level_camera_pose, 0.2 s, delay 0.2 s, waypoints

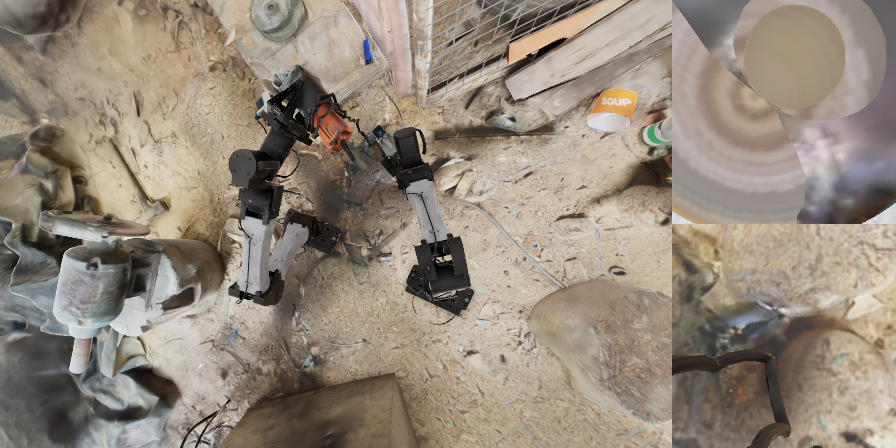R -54 1038 204, -38 81 44, 75 -1 66, 24. L -190 628 242, 59 -14 79, -40 -91 14, 54. Camera 1118, -21 98 -2, 98 21 0
R487759301462581544575499566024 L452657310559486579460409514054

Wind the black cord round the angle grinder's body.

R487762299463583542576501565045 L452650309559475577458409503014
